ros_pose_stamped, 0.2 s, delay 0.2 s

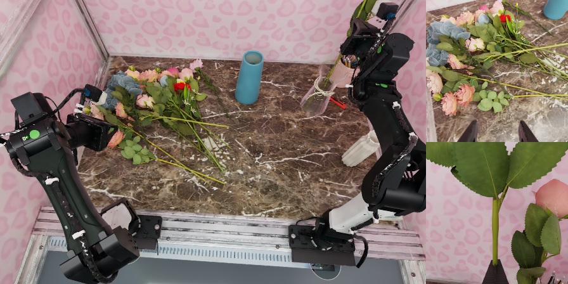R 524 -331 388, 99 12 8, 12 -99 -2, 0. L 210 333 278, 65 -25 -72, -34 -94 1, 41. Camera -122 28 871, 46 3 -89, 6 -100 0
right_pose: {position: {x: 0.5243, y: -0.3308, z: 0.3876}, orientation: {x: -0.678, y: -0.034, z: -0.733, w: 0.052}}
right_gripper: {position: 0.0000}
left_pose: {position: {x: 0.2098, y: 0.3334, z: 0.2784}, orientation: {x: 0.913, y: -0.158, z: 0.368, w: 0.071}}
left_gripper: {position: 0.0408}

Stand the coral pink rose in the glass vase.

right_pose: {position: {x: 0.5157, y: -0.3274, z: 0.3538}, orientation: {x: -0.657, y: -0.052, z: -0.751, w: 0.036}}
left_pose: {position: {x: 0.2098, y: 0.3333, z: 0.2786}, orientation: {x: 0.913, y: -0.158, z: 0.368, w: 0.071}}
left_gripper: {position: 0.0405}
